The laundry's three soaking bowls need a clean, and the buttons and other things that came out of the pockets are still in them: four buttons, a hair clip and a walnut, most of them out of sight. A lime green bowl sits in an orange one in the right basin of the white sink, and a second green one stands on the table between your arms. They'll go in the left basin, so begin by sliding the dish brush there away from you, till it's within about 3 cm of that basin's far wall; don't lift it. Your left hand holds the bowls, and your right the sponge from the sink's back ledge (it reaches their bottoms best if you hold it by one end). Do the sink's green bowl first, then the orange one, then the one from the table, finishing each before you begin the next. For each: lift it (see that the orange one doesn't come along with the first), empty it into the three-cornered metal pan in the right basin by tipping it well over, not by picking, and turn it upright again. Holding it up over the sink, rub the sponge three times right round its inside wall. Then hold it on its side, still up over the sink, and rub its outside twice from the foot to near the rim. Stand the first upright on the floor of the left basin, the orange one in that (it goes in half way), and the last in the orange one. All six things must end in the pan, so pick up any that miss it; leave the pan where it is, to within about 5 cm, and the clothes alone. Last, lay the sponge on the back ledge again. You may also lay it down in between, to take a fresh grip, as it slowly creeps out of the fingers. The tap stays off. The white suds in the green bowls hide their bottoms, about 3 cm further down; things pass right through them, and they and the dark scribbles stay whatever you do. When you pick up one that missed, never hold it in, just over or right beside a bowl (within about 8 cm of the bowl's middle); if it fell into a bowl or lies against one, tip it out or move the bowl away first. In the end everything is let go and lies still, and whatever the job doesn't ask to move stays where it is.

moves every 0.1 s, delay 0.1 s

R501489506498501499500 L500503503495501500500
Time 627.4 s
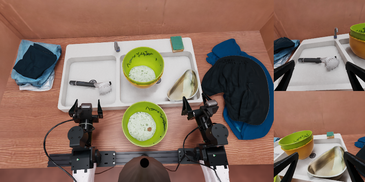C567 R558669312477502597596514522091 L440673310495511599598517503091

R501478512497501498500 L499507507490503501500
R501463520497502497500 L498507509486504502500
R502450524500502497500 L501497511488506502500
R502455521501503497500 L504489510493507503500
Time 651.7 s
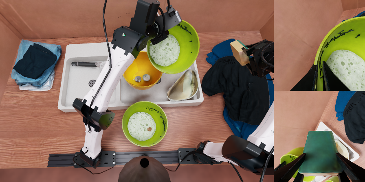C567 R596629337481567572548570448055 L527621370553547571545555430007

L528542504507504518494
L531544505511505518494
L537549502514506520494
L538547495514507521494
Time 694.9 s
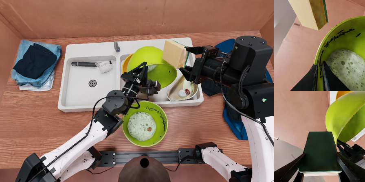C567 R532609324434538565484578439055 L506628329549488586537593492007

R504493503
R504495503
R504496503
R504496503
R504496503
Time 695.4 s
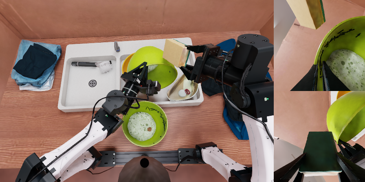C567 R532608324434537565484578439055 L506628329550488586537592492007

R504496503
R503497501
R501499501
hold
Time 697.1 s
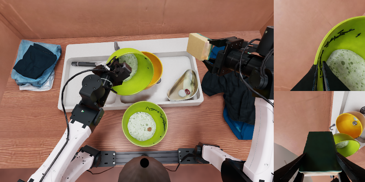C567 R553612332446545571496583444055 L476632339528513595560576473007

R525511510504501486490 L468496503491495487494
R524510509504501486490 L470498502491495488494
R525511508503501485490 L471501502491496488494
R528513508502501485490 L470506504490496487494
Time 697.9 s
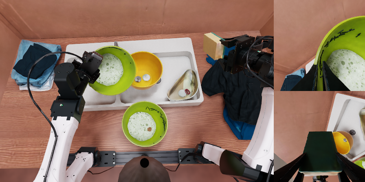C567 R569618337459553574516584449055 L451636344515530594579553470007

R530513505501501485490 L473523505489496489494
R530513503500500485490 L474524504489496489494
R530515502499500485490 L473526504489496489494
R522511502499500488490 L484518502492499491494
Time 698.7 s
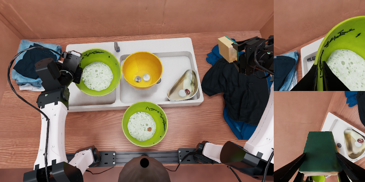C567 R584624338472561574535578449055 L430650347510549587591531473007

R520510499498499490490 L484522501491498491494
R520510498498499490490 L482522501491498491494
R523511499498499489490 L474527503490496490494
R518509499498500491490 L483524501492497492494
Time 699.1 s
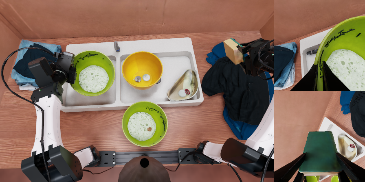C567 R590627338476564573542575448055 L421658348508557582595521476007

R514507499498500493490 L484524500491498491494
R511506499498500494490 L482524500491497490494
R512506499498501494490 L475528502490496490494
R509505499498501495490 L484524500492497492494
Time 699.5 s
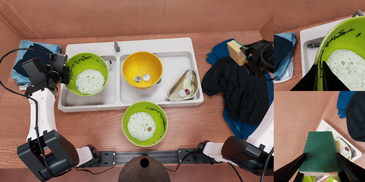C567 R594629337479566572547572448055 L412665349508564576597511480007

R507504499498501497490 L486525500492498491494
R505503499 L485526500492497491494
R505503500 L481529500491497490494
R504503500 L489525498493498492494
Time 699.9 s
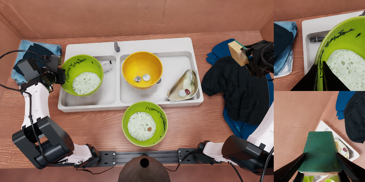C567 R595629337480567572549570448055 L404673350508570571599503486007

R504503500 L495522498495499493494
R503503500 L499518499497500494494
R502502500 L498519500497500494494
L498519500497500495494
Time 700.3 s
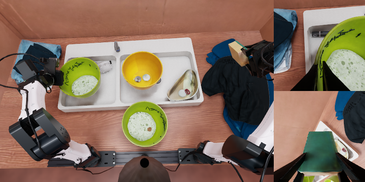C567 R596630337481567571549569447055 L400680349509574567599498489007

L500516500497500495494
L502513500498501496494
L503512500499501497494
L504513499499501497494
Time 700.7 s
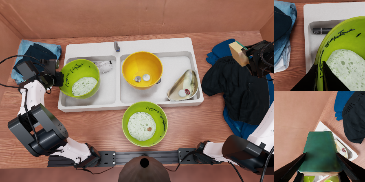C567 R596630337482568571549569447055 L398684350510576565599496490007

L504514498499501496494
L506515496498501496494
L507515495498501496494
L508515494498501496494
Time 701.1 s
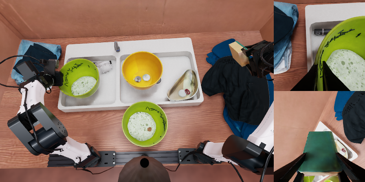C567 R596630337482568571549569447055 L397685351509575566599497490007

L509516494497501495494
L510517492496501495494
L510517492496501495494
L510516492496501495494
L510516492496501495494
L510516492496501495494
L510515492497501495494
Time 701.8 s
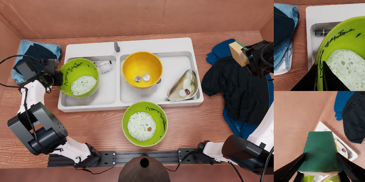C567 R596630337482568571549569447055 L396685351509574566599497490007

L508511494498501496494
L505505497499501497494
L502501500
hold
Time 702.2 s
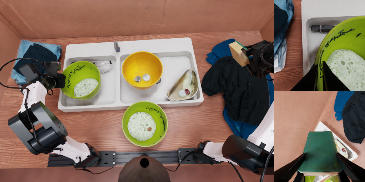C567 R596630337482568571549569447055 L399688349512576564599493490007

hold
hold
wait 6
L499499500500500501531
L499499500500500501531
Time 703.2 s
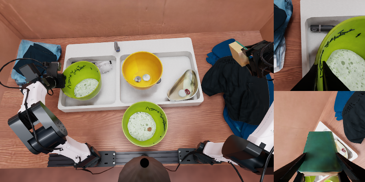C567 R596630337482568571549569447055 L399689349513576564599492489011

L498499500500500501520
L498499500
L498499500
hold
L498487499
L498475498
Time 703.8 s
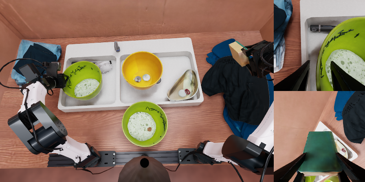C567 R596630337482568571549569447055 L399689349514576564599491490036

L500461500502501502500
L502451502504502504500
L515452506505505505515
L527455510506508505515
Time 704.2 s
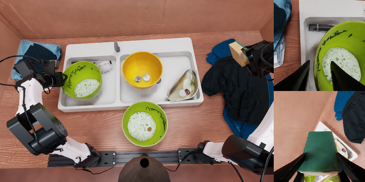C567 R596630337482568571549569447055 L400684348516578560599487490036

L539468513505511505508
L545479515504512504500
L545485514504512503500
L544487513504511503500
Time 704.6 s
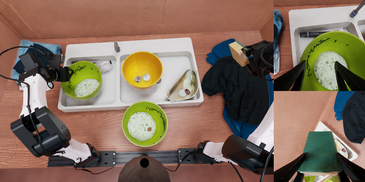C567 R596630337482568571549569447055 L411676352521577560597489479051

L544488513504510503500
L544489514504510503500
L532490510503507503500
L531491510503507503500
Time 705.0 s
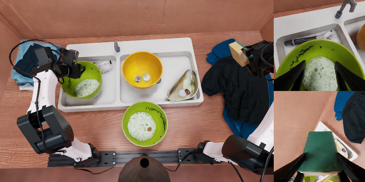C567 R596630337482568571549569447055 L426675356529577558594490467051

L534491512503507503500
L541492515503509503500
L532493513503507502500
L530497514502507502500
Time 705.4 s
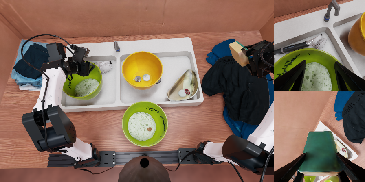C567 R596630337482568571549569447055 L437674358533576556590491458051

L533501515501507501500
L542503516501509501500
L533502513501507501500
L532501513501507502500
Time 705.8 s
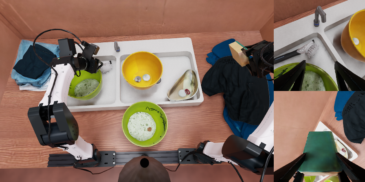C567 R596630337482568571549569447055 L449674362539576553586492449051

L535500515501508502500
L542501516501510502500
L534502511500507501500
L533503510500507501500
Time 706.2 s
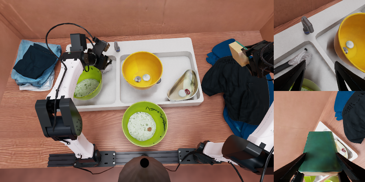C567 R596630337482568571549569447055 L460674367543575550580493441051

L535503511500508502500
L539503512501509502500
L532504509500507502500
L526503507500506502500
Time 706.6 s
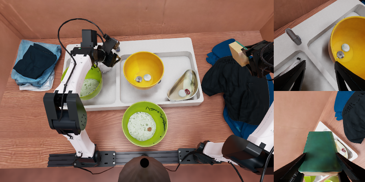C567 R596630337482568571549569447055 L471675370547575546575493434051

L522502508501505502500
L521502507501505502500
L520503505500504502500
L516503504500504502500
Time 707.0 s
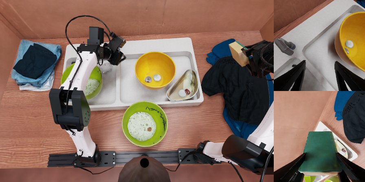C567 R596630337482568571549569447055 L477675372550575543572492431051

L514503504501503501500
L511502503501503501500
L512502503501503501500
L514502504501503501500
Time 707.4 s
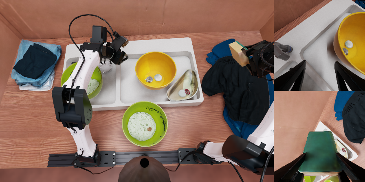C567 R596630337482568571549569447055 L480675373550576542570492429051

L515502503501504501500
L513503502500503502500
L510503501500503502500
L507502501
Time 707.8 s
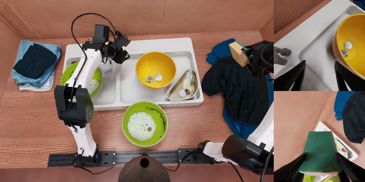C567 R596630337482568571549569447055 L482675374551576541569492428051

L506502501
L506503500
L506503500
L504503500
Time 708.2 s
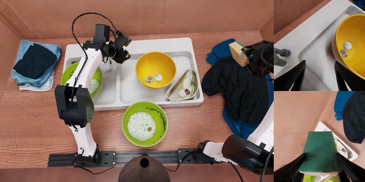C567 R596630337482568571549569447055 L483675374551576541568492428051

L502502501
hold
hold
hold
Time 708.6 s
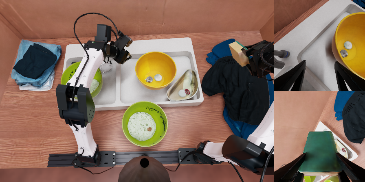C567 R596630337482568571549569447055 L484676374551576540568494427051

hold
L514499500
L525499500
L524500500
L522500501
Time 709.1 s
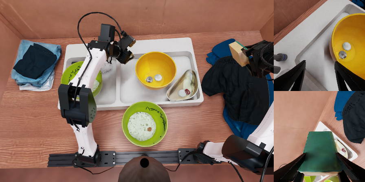C567 R596630337482568571549569447055 L489676373551576540566495425051

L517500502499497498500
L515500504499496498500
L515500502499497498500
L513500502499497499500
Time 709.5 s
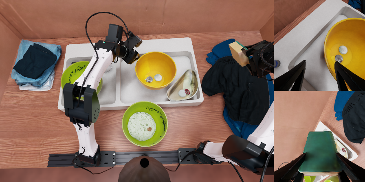C567 R596630337482568571549569447055 L495676373552576539565495424051

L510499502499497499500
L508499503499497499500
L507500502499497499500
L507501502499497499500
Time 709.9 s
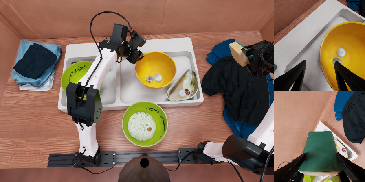C567 R596630337482568571549569447055 L499676373551576539565495424051

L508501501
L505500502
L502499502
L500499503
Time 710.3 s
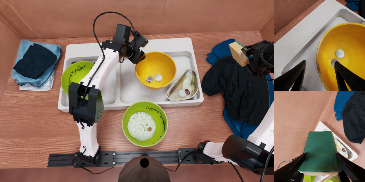C567 R596630337482568571549569447055 L502676373551577539565495425051

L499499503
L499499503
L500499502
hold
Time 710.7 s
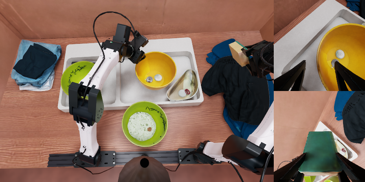C567 R596630337482568571549569447055 L502676373551576540566495425051

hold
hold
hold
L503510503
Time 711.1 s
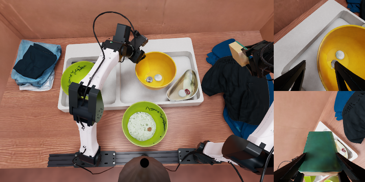C567 R596630337482568571549569447055 L502676374551576540567494426051

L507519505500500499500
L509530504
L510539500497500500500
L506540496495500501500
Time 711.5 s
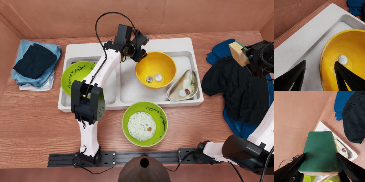C567 R596630337482568571549569447055 L504678378553573544567496426051

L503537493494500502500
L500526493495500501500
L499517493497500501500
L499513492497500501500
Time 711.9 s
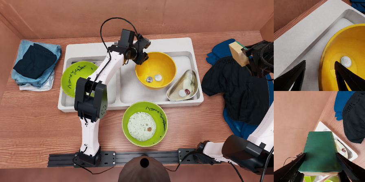C567 R596630337482568571549569447055 L506685379553574543567495426051

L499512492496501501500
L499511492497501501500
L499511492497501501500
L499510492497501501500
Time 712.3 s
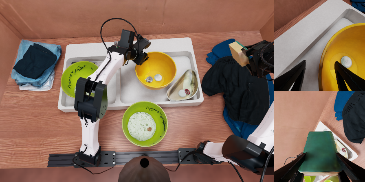C567 R596630337482568571549569447055 L506687378552574542568494427051

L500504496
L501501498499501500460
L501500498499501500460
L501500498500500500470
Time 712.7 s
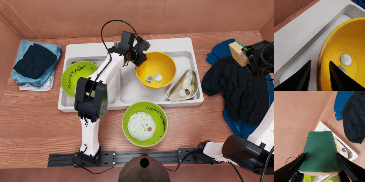C567 R596630337482568571549569447055 L506689377552575541568493427022

L501499500500500500488
L500499500500500500495
L500499500500500500495
L500499500500500500495
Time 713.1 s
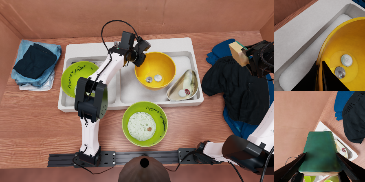C567 R596630337482568571549569447055 L506689377552575540567493427006

L500492500
L500485500
L500471501
L501456504
L503441509506500498495
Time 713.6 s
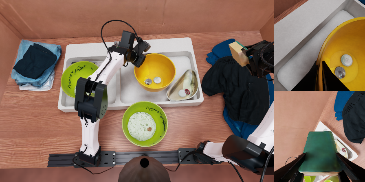C567 R596630337482568571549569447055 L505688374550579536568490427006

L504431512508500497495
L504440511508500497495
L504452510508500497495
L502471507506500498495
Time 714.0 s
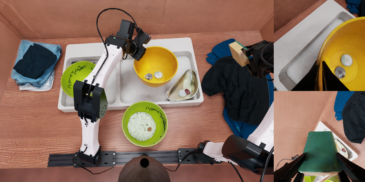C567 R596630337482568571549569447055 L505673375550578537568491427006

L502481505504500498495
L502484505504500498495
L502483505504500498495
L502483506504500498495
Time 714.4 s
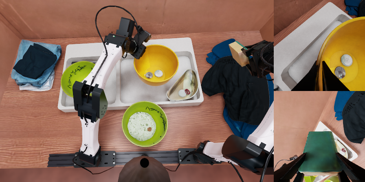C567 R596630337482568571549569447055 L505672375551578538568491427006

L502483506504500498495
L502487505504500498495
L501494502
L500497501
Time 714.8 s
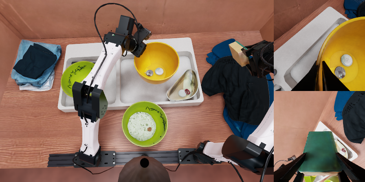C567 R596630337482568571549569447055 L506668377551576540568493427006

L500497500
L500498500
L500498500
hold
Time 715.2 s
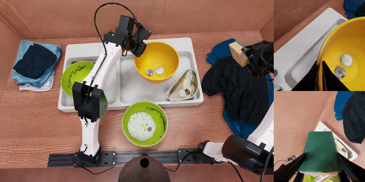C567 R596630337482568571549569447055 L506668377552576540568493427006

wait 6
L507494499504502502495
L515488500509505505495
L524482499515507507495
L530476500520509510495
